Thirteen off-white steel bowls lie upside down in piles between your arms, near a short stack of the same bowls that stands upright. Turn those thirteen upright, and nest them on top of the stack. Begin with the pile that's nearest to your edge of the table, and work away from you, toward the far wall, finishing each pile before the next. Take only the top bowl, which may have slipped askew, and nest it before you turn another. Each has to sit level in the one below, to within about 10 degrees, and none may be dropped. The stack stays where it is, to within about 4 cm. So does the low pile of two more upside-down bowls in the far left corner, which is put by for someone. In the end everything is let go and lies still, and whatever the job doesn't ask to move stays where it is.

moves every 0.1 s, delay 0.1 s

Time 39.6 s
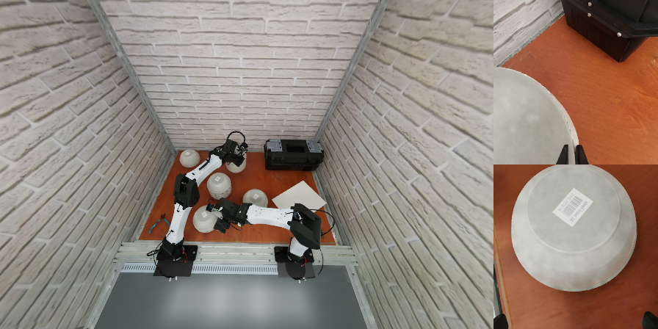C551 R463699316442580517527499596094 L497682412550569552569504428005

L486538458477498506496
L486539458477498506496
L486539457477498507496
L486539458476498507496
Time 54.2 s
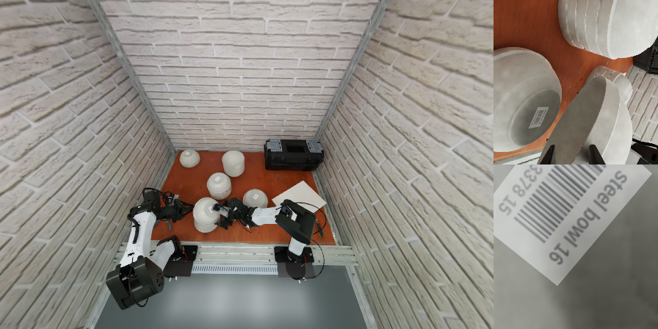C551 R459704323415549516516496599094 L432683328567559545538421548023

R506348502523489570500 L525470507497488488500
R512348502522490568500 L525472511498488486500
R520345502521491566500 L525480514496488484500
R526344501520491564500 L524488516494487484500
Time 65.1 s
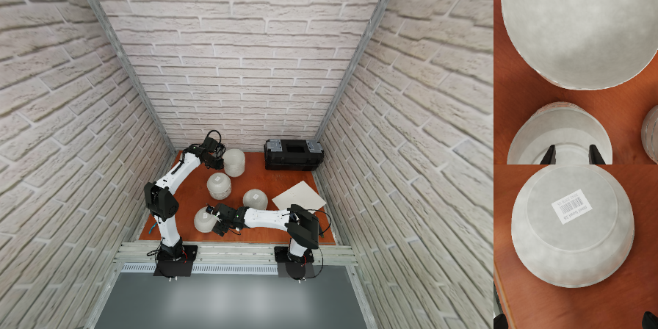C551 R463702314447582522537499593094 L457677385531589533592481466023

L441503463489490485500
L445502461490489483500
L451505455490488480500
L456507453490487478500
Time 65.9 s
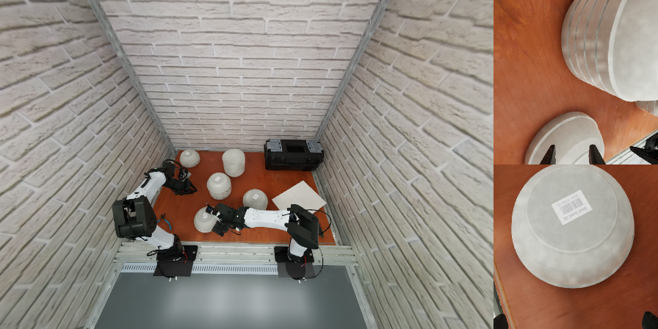C551 R463702314447582522537499593094 L423695349560578516576438521023

L490511461502478475500
L493511471505480481500
L496508485506487489500
R501500500 L496508492506492495500
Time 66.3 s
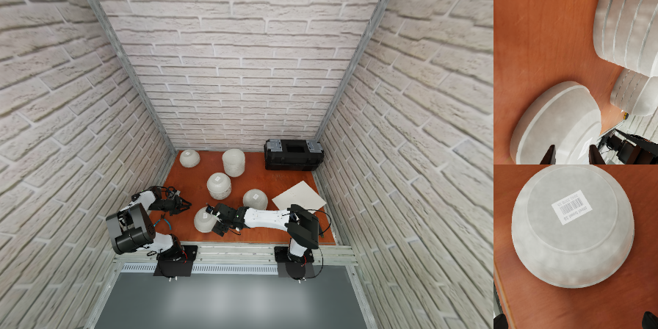C551 R463702314447582522537499593094 L421703333573563527548425544023

L495502501507496500500
L494498506508499502500
L494495508508500504500
L494494508507500504500
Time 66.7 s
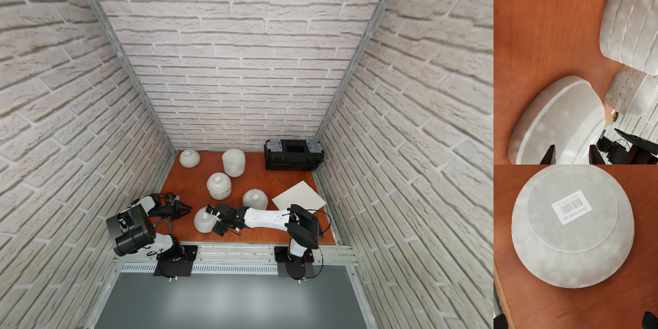C551 R463702314447582522537499593094 L421704332574560530544423545023

L494495507506500504500
L494495506506500504500
L495495506505501503500
L496496505504501503500
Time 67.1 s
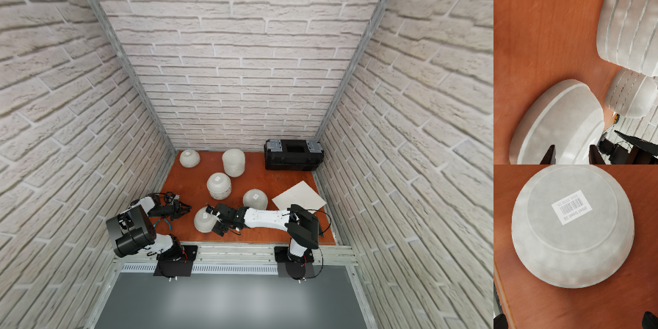C551 R463702314447582522537499593094 L421704332573560532545422543023

L497497504
L497497504
L498498503
L499499502
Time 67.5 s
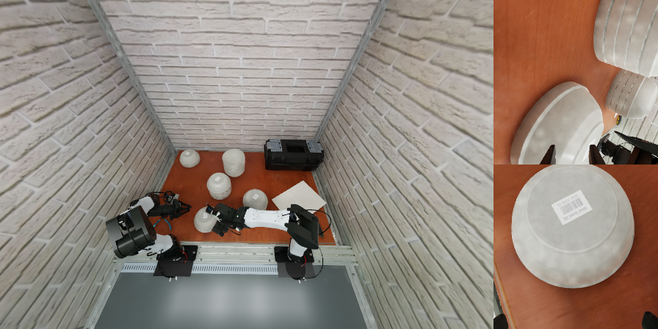C551 R463702314447582522537499593094 L420703333572561533547422541023

hold
hold
R500510498501500503500 L497515505502500502482
R498520497502500506500 L494530510505500503482
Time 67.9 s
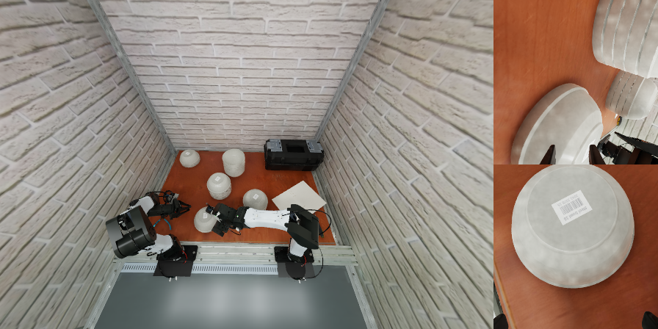C551 R464702314447582522537499593094 L419703334572561534548421540013

R495532497501500504500 L497540505503499502492
R487535500501500503500 L503544497499500500500
R481530504500500502500 L505535494498499499500
R485530505499500499500 L505528494497499498505
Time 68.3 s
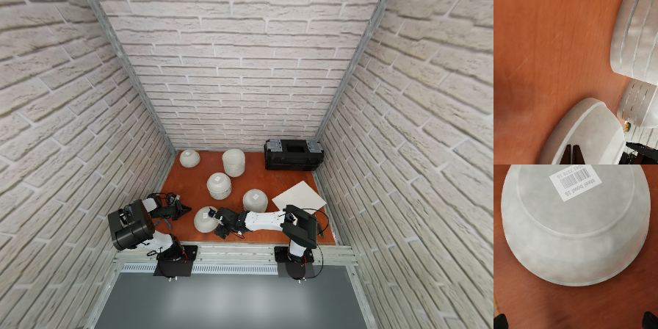C551 R463712313445581522536499593094 L419714335571561536549421538001

R489523504 L507520493497498498505
R488516504499500498500 L510516492496497497505
R487510505 L512512491496498497505
R485508505 L513509491496498497500
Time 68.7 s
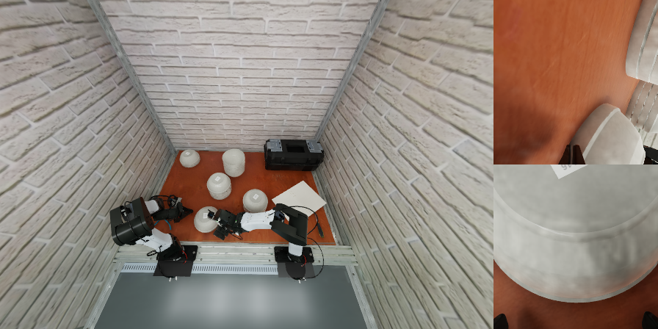C551 R462718313448583521536499593094 L420718334570561536548422539001

R487507504 L511507491497499498500
R488507504 L511506490497499497500
R489506504 L509504492497499498500
R490504504 L508504493497499497500
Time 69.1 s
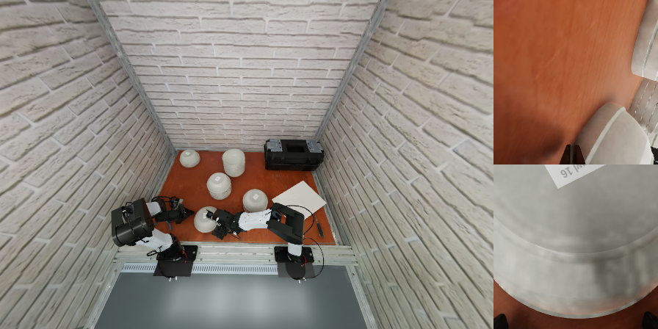C551 R461719314448583521536499593094 L422719333570561536548422540001

R491503503 L507503494497499498500
R492503503 L506503494497499497500
R492503503 L507503493497500497500
R492503503 L507503493497500497500
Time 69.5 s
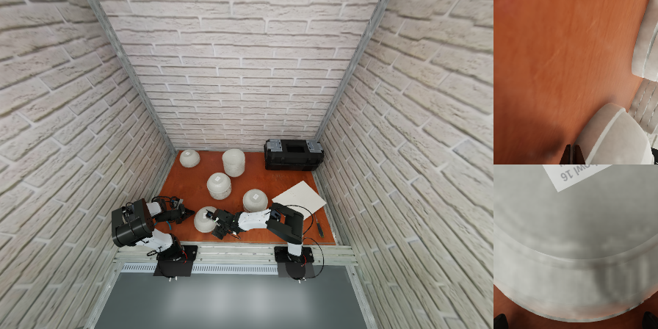C551 R460720314448583521536499593094 L422719333570561536548422540001

R493503502 L506503494497500498500
R496502502 L504502496
L501501498
hold
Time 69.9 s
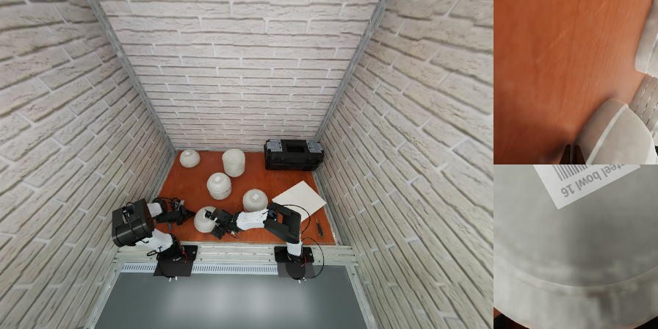C551 R458720314448583521536499593094 L423720331571561535546422542001

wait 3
R494494506501501503500 L504500499500502500500
R488488512503502508500 L509500498500505500500
R476475515505502515500 L517498488495505495500
R466463516507501521500 L522497478490504490500
R454445517510500527500 L528494468485503485500
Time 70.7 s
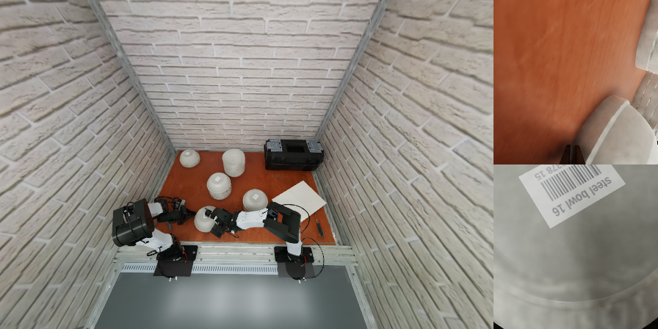C551 R458720317447582523538499592094 L425720332572561533548422540001

R442426521513500534500 L535491459480503481500
R443426521512500534500 L535491459480503481500
R443427520512500534500 L535491459480503481500
R443427520512500534500 L534490460480503481500
R443427521512500534500 L534490461480503481500
R443427520512500534500 L534490461480503481500
R443427520512500534500 L534491460480503481500
R443427521512500534500 L534491460480503481500
R443427520512500534500 L534491459480503481500
R442420518513495535500 L533487455471499484500
R440413515515490536500 L532482450462495486500
R442400516518487541500 L532471449460493487500
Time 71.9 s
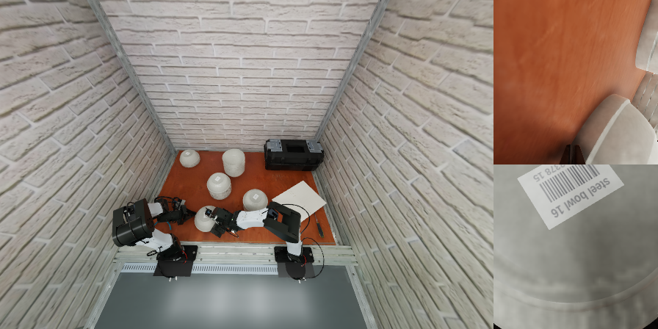C551 R458720317447582522537499593094 L424720331570564533548424545001

R443386516521485547500 L534462451462492487500
R450386516521488549500 L533461458471494486500
R455387513521490549500 L532466464478496485500
R452392511519492546500 L529479465480498485500
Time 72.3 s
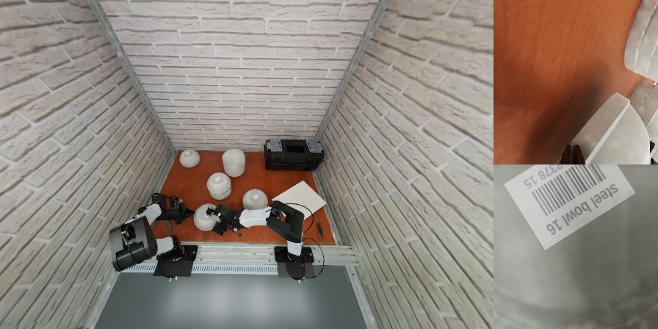C551 R459716318440577521530497595094 L425709329565568533546430555001

R450397511517493543500 L527488467481500485500
R449400511515494541500 L525492469482501486500
R449401511515494541500 L525494470483502486500
R449401511515495541500 L525494470484502486500
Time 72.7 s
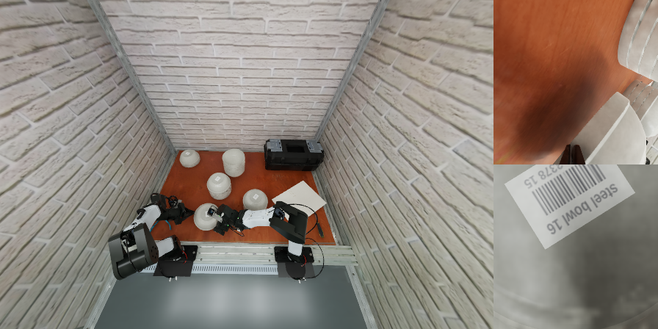C551 R459715318438575521529497596094 L426708329565568533544431557001

R449400510515495541500 L525494470484503486500
R449400510515495541500 L525494470484503486500
R448400511515495540500 L525494470484503487500
R448388511518493547500 L526490468485500484523
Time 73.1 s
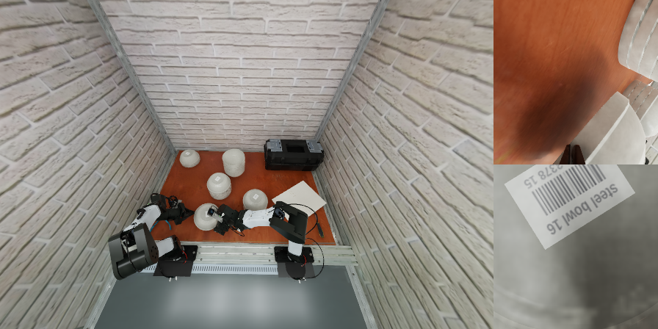C551 R459716318438575521529497596094 L426708329565568533543431558001

R448375511521491553500 L526485465485498482523
R453362510526489561500 L530474468487496481512
R458350507528487565500 L535466472489494480500
R468341507531486570500 L536458483496494481500
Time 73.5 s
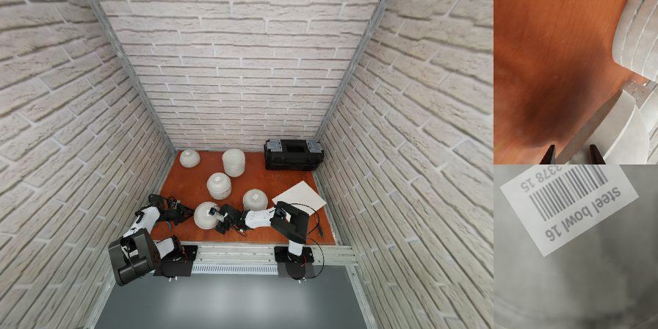C551 R460713320431568524528495596094 L426703327565566538539429559023

R477333505534485575500 L535453491501495482500
R487327503535484578500 L536451495503496481500
R498322500536482581500 L536451499505496481500
R509319498537481581500 L535457502505496481500
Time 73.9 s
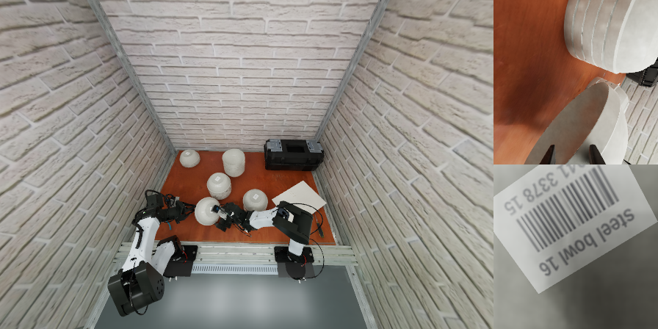C551 R460709324422556529530494595094 L434687330567554552530417548023

R519316497537480581500 L531465507505494483500
R527316495537479579500 L529471511503494483500
R534318494536479576500 L527475514503494483500
R539317494536479573500 L525482519499492484500
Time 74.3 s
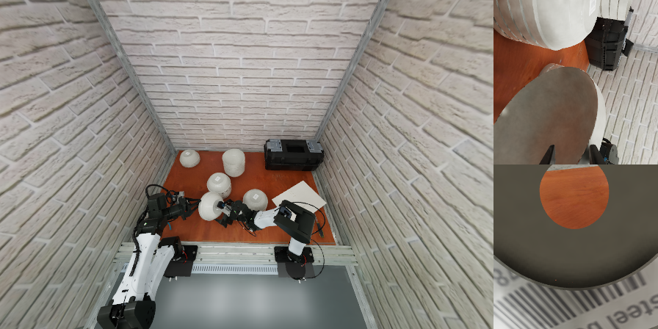C551 R461701328412538529530496595094 L446672331576534556516407534024

R543317494535480570500 L523489524496491484500
R545313494536480567500 L522493526495489484500
R545310493536480564500 L522498526493488484500
R545317492534480558500 L524503525490488484500
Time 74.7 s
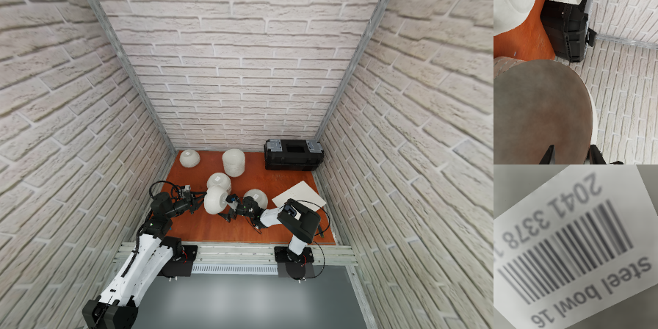C551 R467688333405517526527501596094 L455659337579512560499402522024

R543325490532482552500 L527509524488489484500
R539340487530484544500 L530515522485491485500
R532357487527488537500 L534522519482495488500
R527366488528492533500 L536539513478499496500
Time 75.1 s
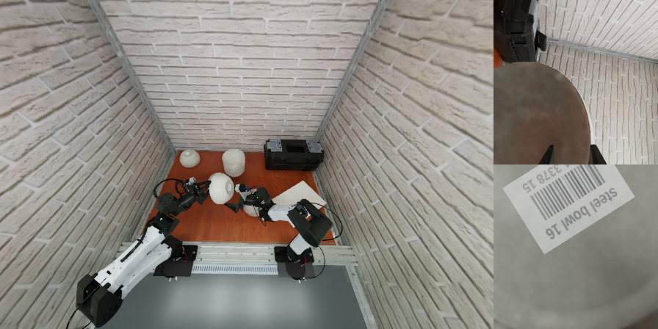C551 R477671338402498518517509598094 L463643343573487567472405512025

R524369491531495532500 L538551508476503502500
R518378487533497530500 L530561502476505508500
R514387484533498528500 L523572499475507512500
R512393482533499527500 L519579497474508515500
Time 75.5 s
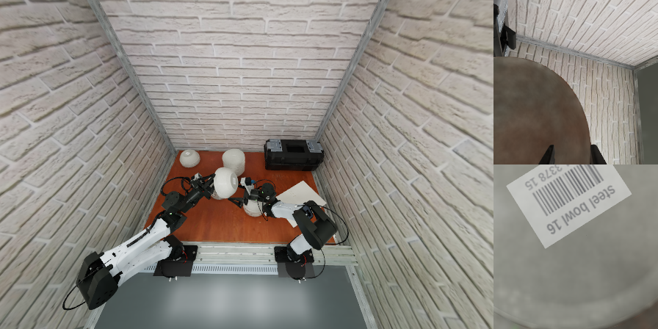C551 R480664340401493514514513598094 L468636346568477569460409509025

R512395482534500527500 L519580497474508517500
R512396482534501526500 L520582497474508517500
R512396483535501526500 L520582497474508517500
R513396483535501526500 L520582497474508517500
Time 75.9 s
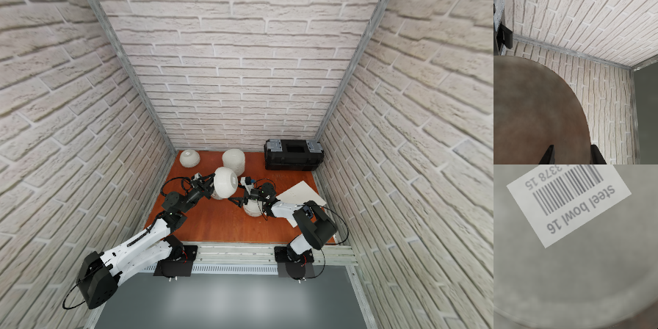C551 R480664340401493514513513598094 L468635346568476569459409508025

R512397483534501526500 L519583497474508518500
R512398483534501526500 L519583498474509518500
R512398483534502526500 L519583498474509518500
R512398483534502526500 L518581498473509518475
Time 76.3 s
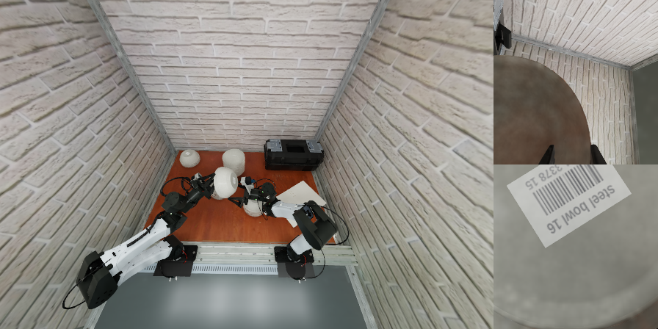C551 R480663340401493514513513598094 L468635346568476569459409508025

R512398483534502526500 L517579498473509518475
R512397483535501526500 L519583498472510519490
R513398484536502526500 L521584497470511519500
R512416488531502522500 L515555498480509512500
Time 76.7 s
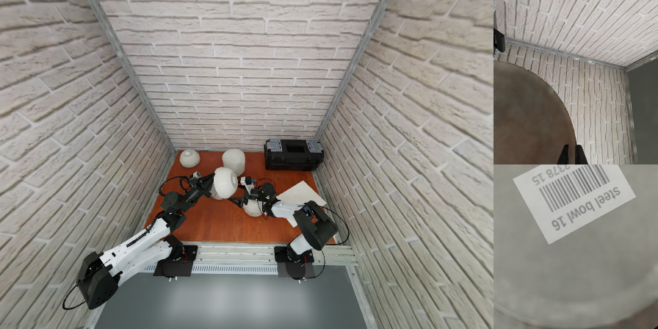C551 R479663339401493513512515598094 L466633347566473570458409505004

R511433491526501517500 L510525499490506506500
R512456492520500512500 L504498494500504501497
R514481492513499507500 L499473490509503498497
R527486499512501503500 L507472497513505512497
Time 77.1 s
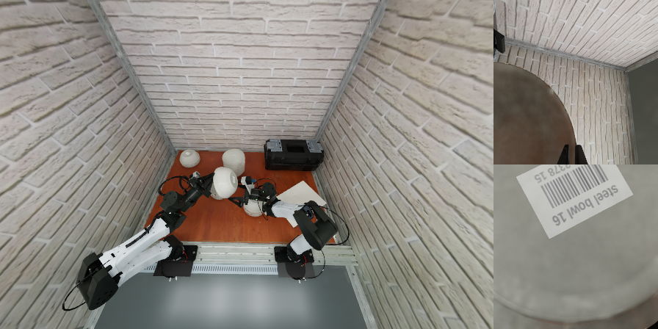C551 R480662339401491511510514599094 L466632346566473570458409504003

R541493508509503499500 L515474507515507526497
R550496530505511494500 L518476519520507538498
R551502544500515490500 L517477526524506544498
R547506553496517486500 L516482529527506547498
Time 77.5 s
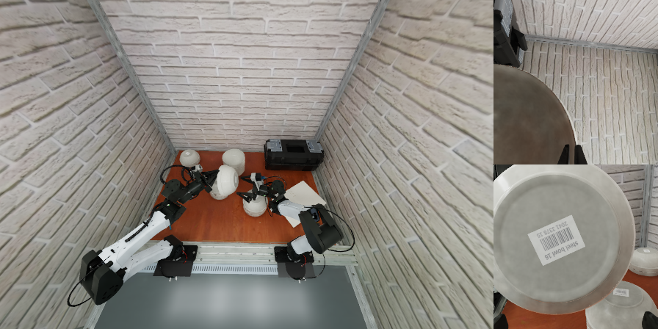C551 R495659349403491523523506597094 L472630353578492562490400500003

R545504559494519485500 L516489531527505548498
R545499556495519485500 L514496533527505549498
R544498552494519485500 L511501535527504550498
R536494543497516488500 L508504537527505550498
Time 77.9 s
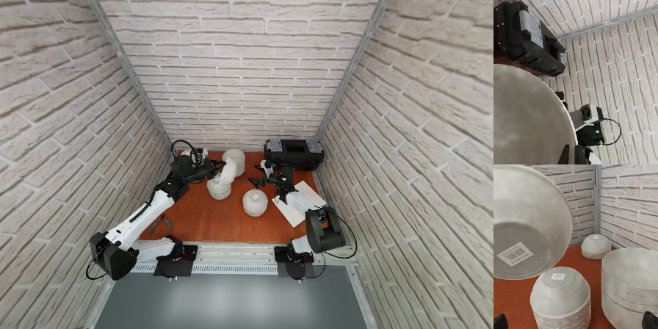C551 R510655370410503543543504590094 L479632364581521555536409481003

R528492538499513490500 L506506539528504550498
R516501522498508493500 L504512540527505551498
R507508510496504495500 L503518540525506552498
R503511501496502497500 L499523542523506552498
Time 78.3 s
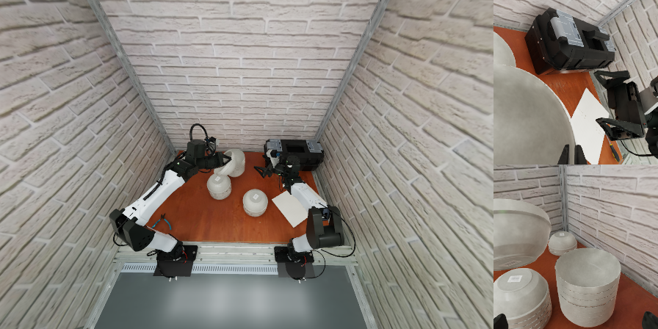C551 R518651380416509553554500584094 L483639376569548554571440462003

R502507499498501498500 L496526544522507552498
R502504500 L495525544520506546498
R501503499 L496523544519506541498
R501503499 L500514540516504529498
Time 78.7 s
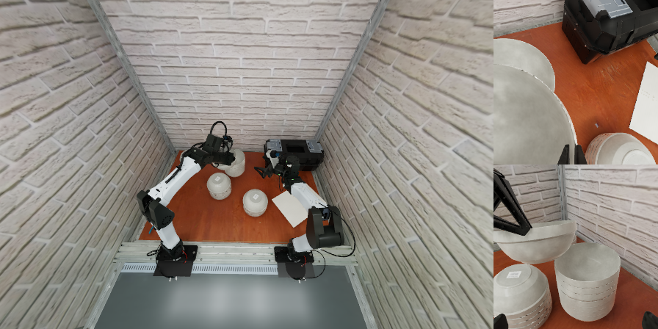C551 R518653380416511553553501585094 L486653387548570553584481449003

R501502499 L505505537513503519498
L503491527512501510498
L501483519511499505498
L498481512510498502498
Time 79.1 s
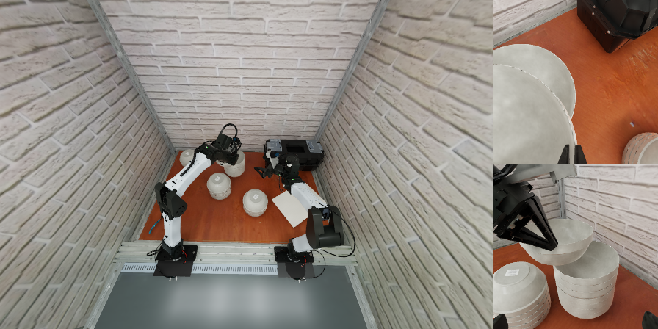C551 R518653380416511554554501584094 L487660393540575553583495444003

L499479512510498501498
L500479512511498500498
L500479512510498500498
L500480512510498500498
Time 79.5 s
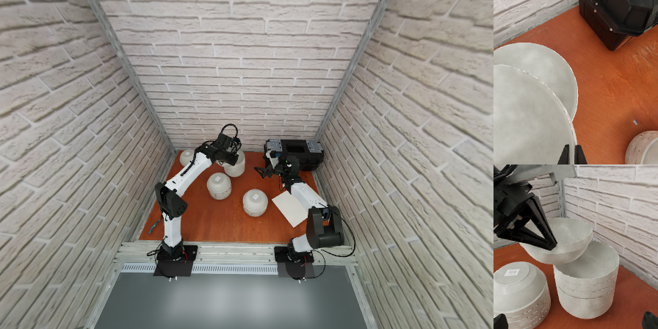C551 R518653380416511554554501584094 L487659393538575554583497445003

L501481511509498499498
L501488508506499499498
L501494504503500499498
L501497501
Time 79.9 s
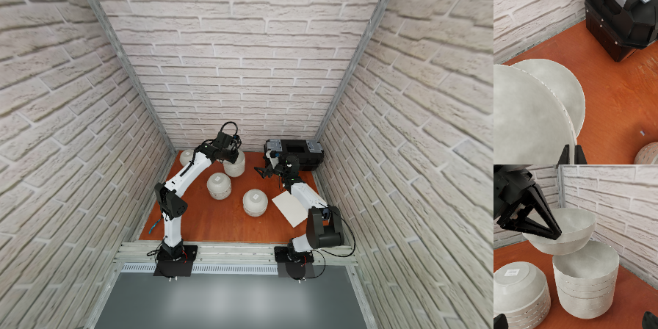C551 R518654380416511554554501584094 L487655396538571560584501446003

L501498500
hold
hold
hold
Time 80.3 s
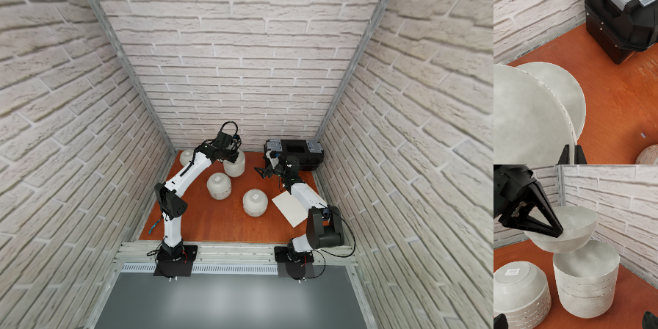C551 R518653380416511554554501584094 L487655396538570560584501446003

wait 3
R506522504484502499500 L508504511501500499498
R513545507468504497500 L517508523503501498498
R521563505452506497500 L525517535504501497498
R528572504443509497500 L530529540503502498498
